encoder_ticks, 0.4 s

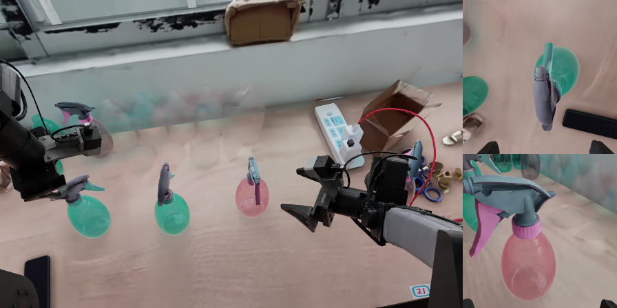R joints -19 85 34 7 -65 -45, 335 -180 124, 58 76 -29, 80 -60 3, 92. L joints 8 109 118 -87 1 80, 386 283 227, 20 2 -98, -93 -30 -19, 69. Camera 5 -9 713, 61 -7 -79, -16 -99 -4
1829,3019,2430,2124,1309,1532,92,2141,3291,3395,1056,2062,2958,69

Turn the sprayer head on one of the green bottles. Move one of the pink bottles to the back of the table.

1915,3231,2338,2666,1377,1757,92,2149,3368,3379,1048,2060,2955,33
